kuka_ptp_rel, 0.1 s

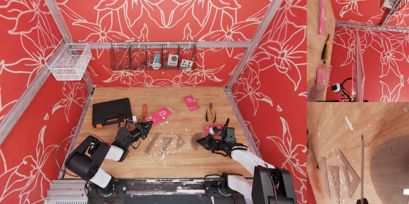R joints -5 67 21 -13 -42 40, 237 -212 52, 45 64 -62, -32 -54 -78, 1. L joints -27 89 16 73 23 -95, 299 75 161, 64 -76 1, 7 6 100, 9. Camera -133 58 875, 64 0 -77, 0 -100 -1

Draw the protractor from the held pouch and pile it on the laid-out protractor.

R: PTP_REL {A1 0.12, A2 -0.29, A3 -0.13, A4 0.18, A5 -0.02, A6 0.17}
R: GRIP(0.0)
L: GRIP(5.3)
